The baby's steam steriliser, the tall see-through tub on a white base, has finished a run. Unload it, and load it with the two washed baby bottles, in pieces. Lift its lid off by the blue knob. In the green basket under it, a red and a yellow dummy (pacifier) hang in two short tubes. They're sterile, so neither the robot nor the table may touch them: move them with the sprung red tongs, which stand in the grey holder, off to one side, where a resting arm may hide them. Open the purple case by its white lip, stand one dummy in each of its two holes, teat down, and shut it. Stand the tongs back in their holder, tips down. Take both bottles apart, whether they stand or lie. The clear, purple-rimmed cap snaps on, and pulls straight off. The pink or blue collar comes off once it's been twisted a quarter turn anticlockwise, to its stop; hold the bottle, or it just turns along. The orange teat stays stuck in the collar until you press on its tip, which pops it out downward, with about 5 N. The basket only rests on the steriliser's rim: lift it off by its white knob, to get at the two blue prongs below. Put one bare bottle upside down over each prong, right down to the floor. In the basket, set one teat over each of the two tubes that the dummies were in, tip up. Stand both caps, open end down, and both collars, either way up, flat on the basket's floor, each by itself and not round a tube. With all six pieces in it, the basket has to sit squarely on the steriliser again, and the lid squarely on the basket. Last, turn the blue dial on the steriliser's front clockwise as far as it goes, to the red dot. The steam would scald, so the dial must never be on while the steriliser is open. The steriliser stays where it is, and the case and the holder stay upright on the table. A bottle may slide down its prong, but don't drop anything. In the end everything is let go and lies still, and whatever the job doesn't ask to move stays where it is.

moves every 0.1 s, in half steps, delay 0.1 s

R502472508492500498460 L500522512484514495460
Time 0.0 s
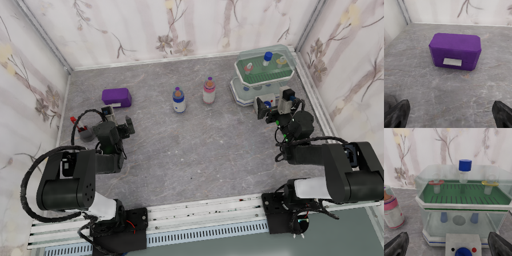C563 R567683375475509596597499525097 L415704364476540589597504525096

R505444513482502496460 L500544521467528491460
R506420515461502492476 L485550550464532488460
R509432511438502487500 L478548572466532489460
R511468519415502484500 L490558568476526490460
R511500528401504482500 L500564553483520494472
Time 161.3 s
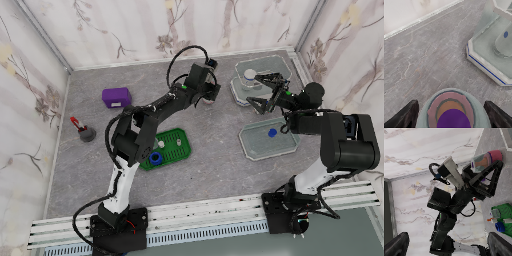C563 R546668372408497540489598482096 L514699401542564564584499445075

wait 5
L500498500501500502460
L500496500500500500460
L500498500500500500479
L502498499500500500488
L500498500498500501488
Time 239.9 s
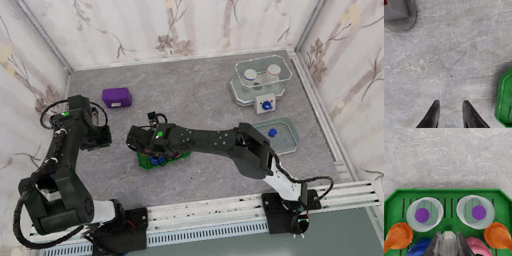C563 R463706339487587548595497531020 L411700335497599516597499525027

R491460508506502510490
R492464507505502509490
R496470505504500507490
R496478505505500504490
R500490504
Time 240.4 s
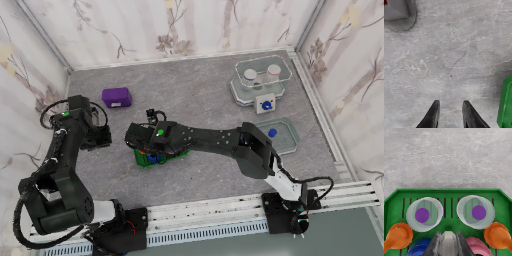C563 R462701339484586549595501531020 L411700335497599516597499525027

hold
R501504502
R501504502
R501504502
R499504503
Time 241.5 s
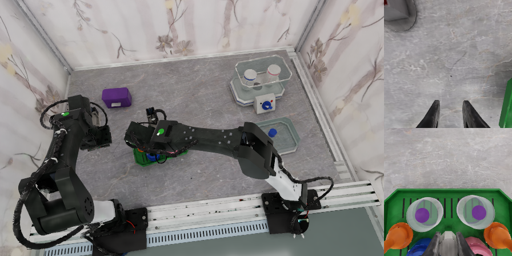C563 R462700340483585550595501531020 L411700335497599516597499525027

R502506499
R502506499
R527492515
R549478530499502498490
R579452550499500498490
R590422566
R596410568497496504490
R594414562495492503490
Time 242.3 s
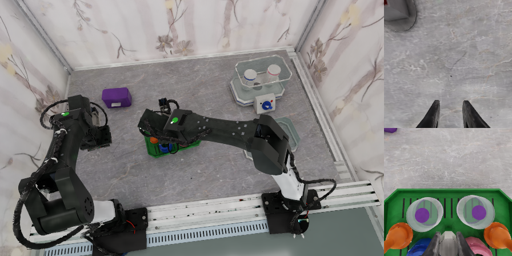C563 R478692351487585552596498527020 L411700335497599516597499525027

R592428554493490499490
R595442547491490496490
R597446546488490495490
R597444546489490497490
R594440548490490499490
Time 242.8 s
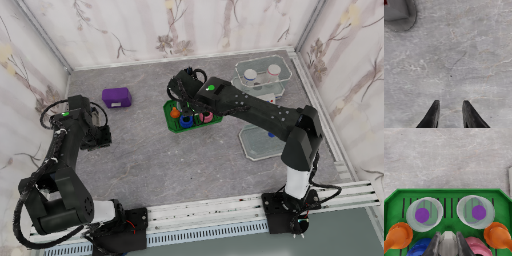C563 R499677366488584552597498525020 L411700335497599516597499525027

R590434550492488502490
R585436558496488505490
R585440562498486508490
R589456565498486508490
R588468567498486508490
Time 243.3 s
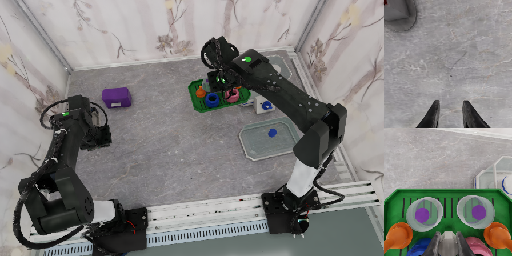C563 R523667381491585552597497523020 L411700335497599516597499525027

R588478570498486508490
R584480572498486508490
R583486575498486508490
R582498580497486506490
R579514579492486507490
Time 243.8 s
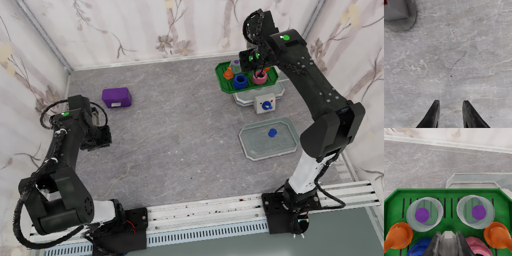C563 R549661396492584554598497520020 L411700335497599516597499525027

R576520579491488508490
R563516570494488510490
R550510564499488510490
R526518550500488512490
R511530544501488511490
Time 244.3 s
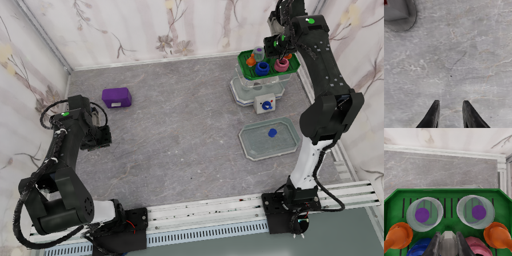C563 R570662410495585553598495517020 L411700335497599516597499525027

R490544531500488512490
R479548528501488511490
R475552521500490512490
R475542516500490512490
R476520518505492513490
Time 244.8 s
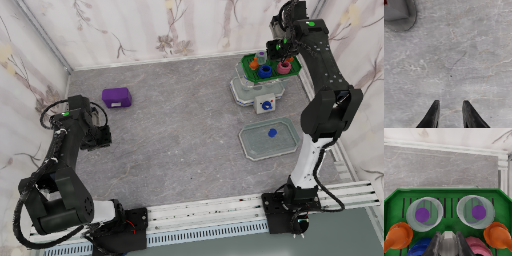C563 R571671410495587549598495519020 L411700335497599516597499525027

R474504519507492512490
R474496519507492512490
R475492516507492512490
R477492515507492512490
R477492515507492512490
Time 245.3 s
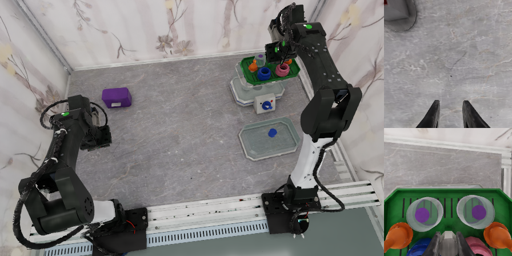C563 R571673411494587549598496519020 L411700335497599516597499525027

R480494514504494511490
R484496509503494510490
R491498508501496506490
R494498506
R498500505
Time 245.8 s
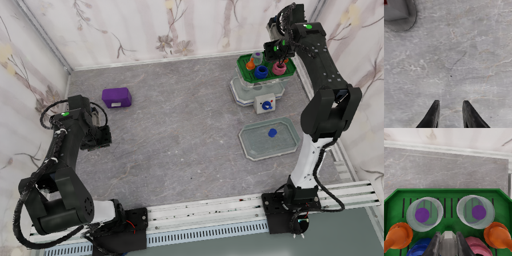C563 R568671412488585551597501522020 L411700335497599516597499525027

R500504504
R501508502
R501510502
R502508499
R502504499
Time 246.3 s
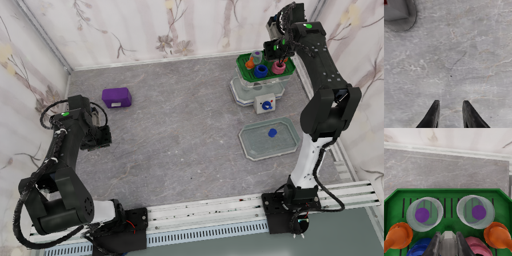C563 R568672413487585551597501523020 L411700335497599516597499525027

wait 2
R500506500
R499512503502500499490
R497514504
R498520501
R498524497
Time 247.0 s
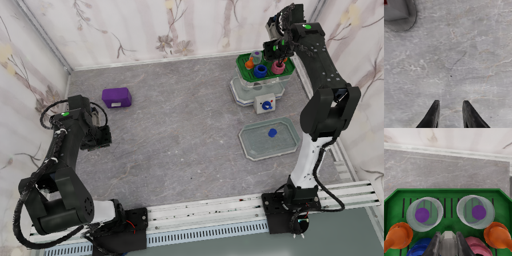C563 R568673414487585552597501523020 L411700335497599516597499525027

R498524492
R498520492
R496506493
R495492496
R497488495
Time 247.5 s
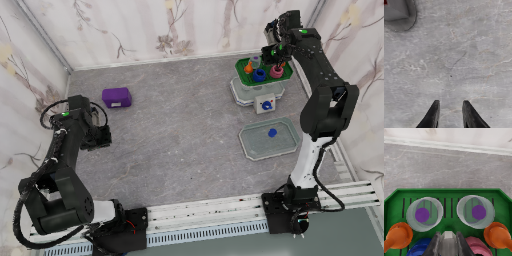C563 R568678413487586550597501523020 L411700335497599516597499525027

R497488495
R497488495
R497488495
R497488495
R498488497
R498486497
